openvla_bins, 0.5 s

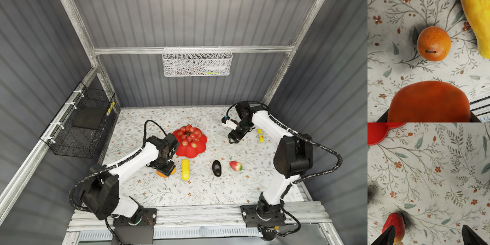R 294 87 882, -12 55 83, 68 -56 47, 78. L -103 250 788, 0 65 76, 87 37 -32, 64. Camera 860, -1 -65 -76

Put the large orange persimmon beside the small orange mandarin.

128 128 128 128 128 128 208 94 128 163 129 122 120 155
